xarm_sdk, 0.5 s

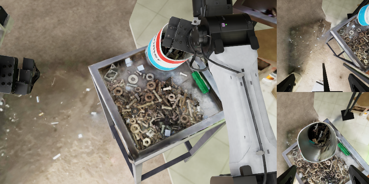R 470 -81 234, 49 14 -86, -4 -98 -18, 93. L 280 273 302, 48 -1 -88, 1 -100 2, 94. Camera 71 -32 802, 39 8 -92, 20 -98 0
right.set_servo_cartesian([470.5, -81.4, 233.5, -168.1, -28.8, -8.0])
right.set_gripper_position(838)
left.set_servo_cartesian([280.3, 272.7, 301.6, 179.0, -28.5, 1.0])
left.set_gripper_position(849)

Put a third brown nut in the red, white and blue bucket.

right.set_servo_cartesian([472.2, -81.0, 240.5, -167.1, -30.0, -8.5])
right.set_gripper_position(850)
left.set_servo_cartesian([280.3, 272.6, 301.7, 179.0, -28.5, 1.0])
left.set_gripper_position(850)
